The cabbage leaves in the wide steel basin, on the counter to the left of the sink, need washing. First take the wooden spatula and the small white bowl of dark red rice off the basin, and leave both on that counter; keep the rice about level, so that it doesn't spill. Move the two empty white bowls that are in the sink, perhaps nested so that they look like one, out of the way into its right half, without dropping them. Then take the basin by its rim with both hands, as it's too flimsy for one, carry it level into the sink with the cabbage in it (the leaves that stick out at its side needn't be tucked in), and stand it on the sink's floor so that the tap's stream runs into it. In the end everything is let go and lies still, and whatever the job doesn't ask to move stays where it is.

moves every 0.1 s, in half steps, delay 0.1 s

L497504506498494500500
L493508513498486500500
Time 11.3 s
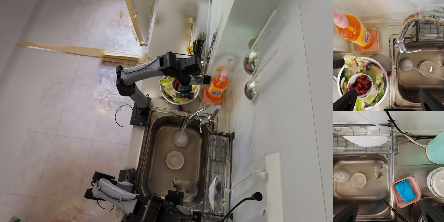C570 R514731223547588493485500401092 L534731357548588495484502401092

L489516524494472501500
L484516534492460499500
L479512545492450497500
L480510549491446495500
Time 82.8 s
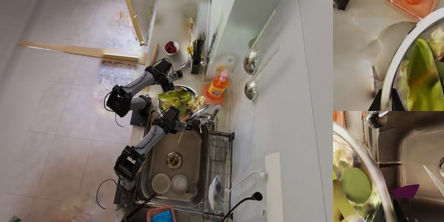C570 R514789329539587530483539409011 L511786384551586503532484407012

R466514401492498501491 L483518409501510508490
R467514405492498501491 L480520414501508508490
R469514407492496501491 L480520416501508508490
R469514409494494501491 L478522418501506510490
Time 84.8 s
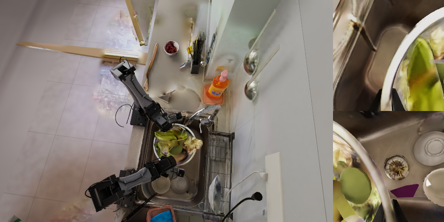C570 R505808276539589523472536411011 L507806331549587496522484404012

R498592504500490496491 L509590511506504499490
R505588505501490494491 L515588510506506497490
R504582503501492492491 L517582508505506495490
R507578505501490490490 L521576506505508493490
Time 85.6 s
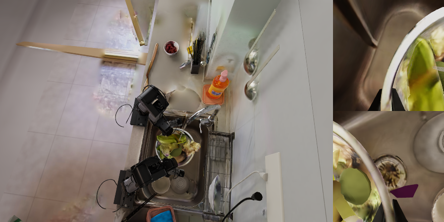C570 R507836277537590522471534411011 L509834333546589498523485404012

R500522502501490492490 L507526511507506493490
R496526502501490494490 L503530512507506495490
R492524503502490496490 L503528510508506497490
R490518501502490496490 L503520512508506497490
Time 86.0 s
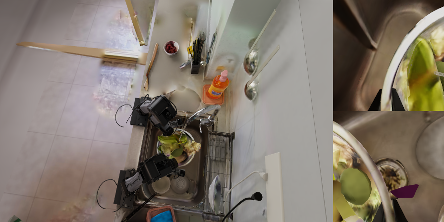C570 R509841277540589523473535410011 L511839333548588497524484404012

R490516501502492498490 L501518512508506499490
R488516501502492498490 L499520510508506499490
R486518500500492500490 L499522508508508499490
R484520498500492500490 L497524510508506501490
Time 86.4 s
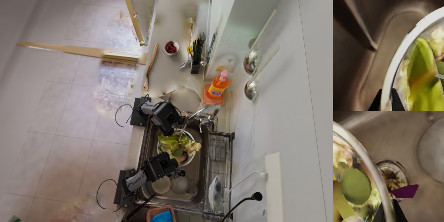C570 R510843277540589523473536410011 L511841333549587498524484404012

R484514498500492500490 L497516510508506501490
R482508498500492500490 L497512510508506501490
R482504498500492500490 L497508510508506501490
R482504498500492500490 L495508509508506501490
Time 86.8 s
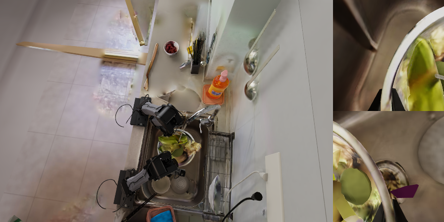C570 R510845277541588523473536410011 L511842333549587498524484404012

R482504498500492500490 L495508509508506501490
R482504498500492500490 L495508509508506501490
R482504498500492502490 L495508509508506501490
R482504498500492502490 L495508509508506501490
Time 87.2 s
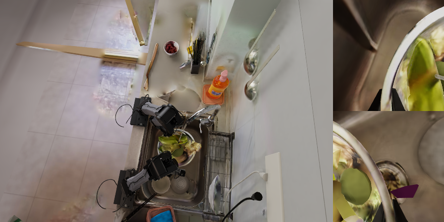C570 R510845277541588523473536410011 L512843333549587498524484404012

R480504498500492502490 L495508509508506501490
R480510498500492502490 L495512509508506501490
R480516498500492502490 L495518509508506501490
R480518498500492502490 L495522509508506501490
R480518498500492502490 L495522509508506501490
R480518498500492502490 L495522509506506501490
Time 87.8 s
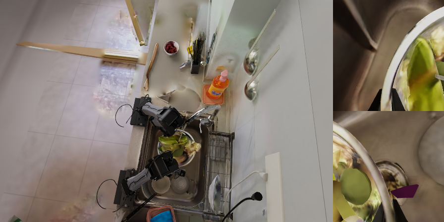C570 R510847277541588523473536410011 L512844333549587498524484404012

R480518498500492502490 L495522509508506501490
R482518498500492500490 L495522509508506501490
R500500500500500500490 L500500500500500500490
R500500500500500500490 L500500500500500500490
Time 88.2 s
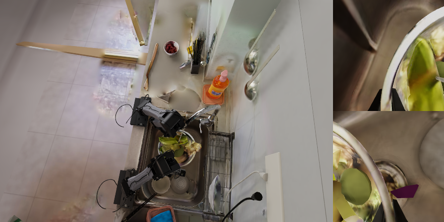C570 R511848277543588523474536410011 L512846334550586498524484404012

R494500497
R489500495 L496502498
R487500495500502504540 L496502497500504502540
R487500495500502504540 L496502497500504502540
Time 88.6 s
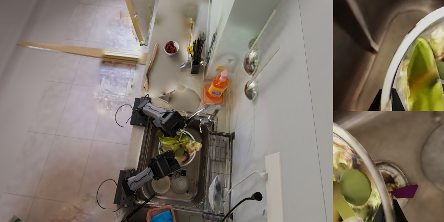C570 R513848278543587523476536410017 L513846334551586499525484405018

R483502492503504506534 L494502501500502502532
R467510476502512514508 L487500510502500504506
R460514471502516518500 L487500512
R458514471502516520500 L487500512
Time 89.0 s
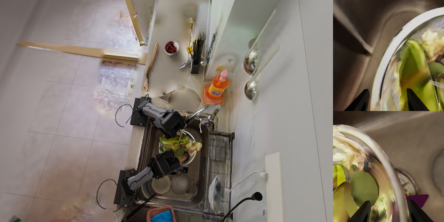C570 R516846281547584526485537408056 L514846332552585497523482404055

R458514471502518520500 L487500512
R458516471502518520500 L487500512
R455500463502518520500 L486484514
R455486457502518520500 L486468516
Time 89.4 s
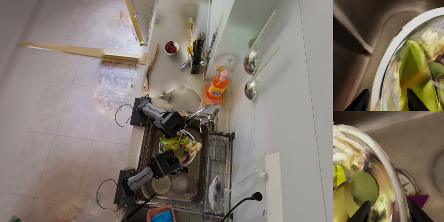C570 R516846281548584526485537408056 L514846332552585497523482404055

R449456444502518520500 L481436524503500506500
R437440431501518524500 L469420540507500509500
R431424428501516528500 L463406543509500511500
R426420434502514530500 L457410543514498516500
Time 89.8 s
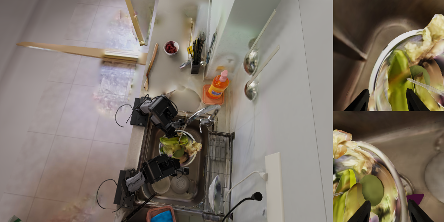C570 R519834277553581526486538409056 L517831329558581490520474405055

R412438438501512538500 L438432556523498527500
R392468438498512549500 L425456563530498535500
R382508444496512555500 L427488563533496538500
R390528453498512555500 L432504556530496535500
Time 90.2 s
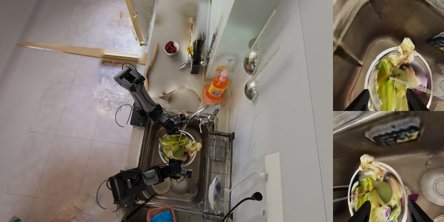C570 R521811273560576526489540409056 L518810328562578487519469407055

R405544463502512550500 L445522549526496531500
R422546471503514544500 L460520539519494522500
R435544478505514538500 L475516527512494515500
R443538481506516532500 L484510518507494509500
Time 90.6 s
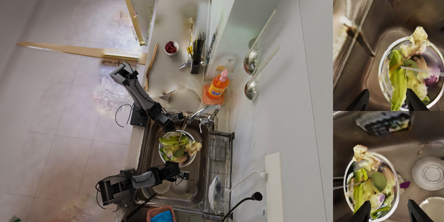C570 R515811270552582524486536408056 L511811333552585495520481404055

R448534482508516529500 L491506513503494506500
R449534482507516527500 L495504509502494504500
R450532484507516527500 L495502509502494504500
R450532484509516527500 L495502509502494504500
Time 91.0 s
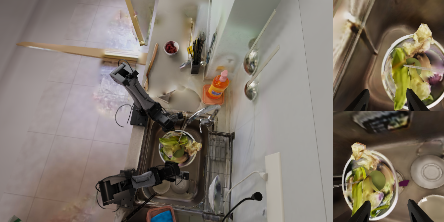C570 R514812270551583524486535407056 L511811334551586496521483404055

R450532484509518527500 L495502509502494504500
R452532484509518527500 L497502508500494502500
R451532482507518527500 L497502506500494502500
R451532482507518527500 L497502506500494502500
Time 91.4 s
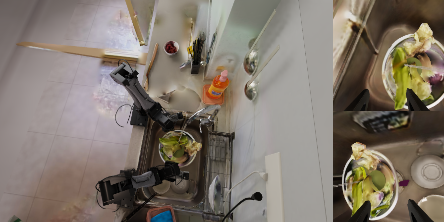C570 R514812270550583524486535407056 L510811334551586496521484404055

R451532482507518527500 L497504506500494502500
R452532484509518527500 L497504506502494502500
R452532484509518527500 L497504506
R454530485507516525500 L497504506
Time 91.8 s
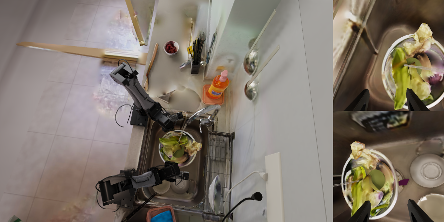C570 R514812270549584524486535407056 L510811334551586496521483404056

R456528485507516523500 L497504508502494502500
R458528485507516523500 L499504508502494502500
R458526487509516521500 L499502508
R458526487509516521500 L499504508
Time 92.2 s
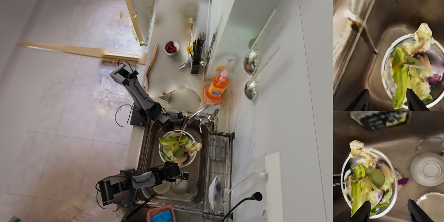C570 R513812269549584524486535407056 L510811334551586496522483404056

R458526487509516521500 L499504508
R458526485507516521500 L499502508
R458528485507516523500 L499502508
R460528487507516521500 L499502508
R462526488506514519500 L499502508
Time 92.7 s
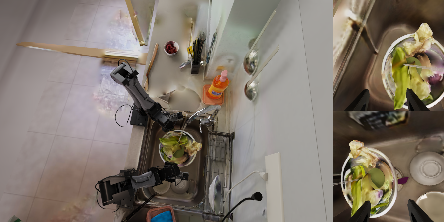C570 R513813269548585524484535408056 L510811334550586496522483404056

R464526488506514519500 L499502508
R464526488506514519500 L501502506
R464526488506514519500 L501502506
R464526488506514519500 L501502506
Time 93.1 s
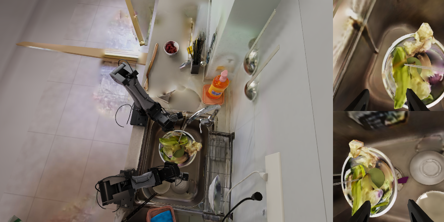C570 R513813269548584524484535408056 L510812334550586496522483404056

R464526488504514518500 L501502506
R464526488504514518500 L501502506
R464526488504514518500 L501502506
R464526488504514518500 L501502506
R464526488504514518500 L503500506
R465526490504514518500 L502500504
R467522490504512518500
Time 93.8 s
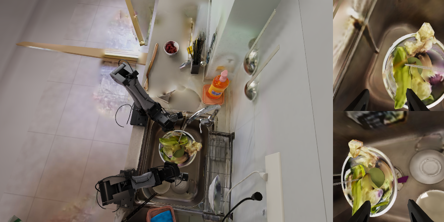C570 R512813269547585524482536408056 L510812335550587497523484404056

R475516493504510514500
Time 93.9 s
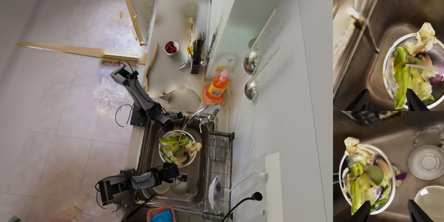C570 R510814268545586524480535409056 L510812335550587497523484404056

done
